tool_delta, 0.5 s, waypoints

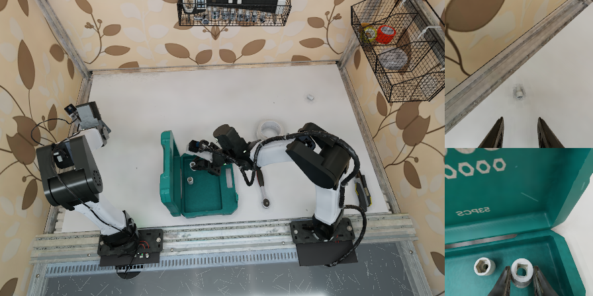R -90 862 413, -82 57 3, 6 3 100, 23. L -481 841 530, -55 69 47, 65 0 76, 35. Camera 917, 0 87 49, 100 0 0

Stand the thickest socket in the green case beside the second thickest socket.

R508496500501504498495 L501500500500500500501
